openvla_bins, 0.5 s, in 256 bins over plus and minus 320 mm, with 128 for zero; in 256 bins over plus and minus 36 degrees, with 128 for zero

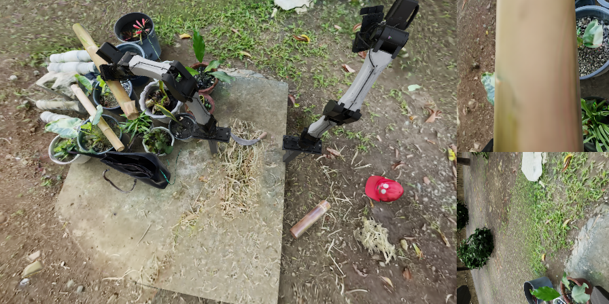R 493 -475 794, 1 -64 77, 14 76 63, 94. L -570 -358 998, -74 2 67, 64 -27 72, 55. Camera 1578, 1 -28 -96

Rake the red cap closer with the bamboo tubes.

128 128 128 128 128 128 255 153 67 144 152 125 212 39
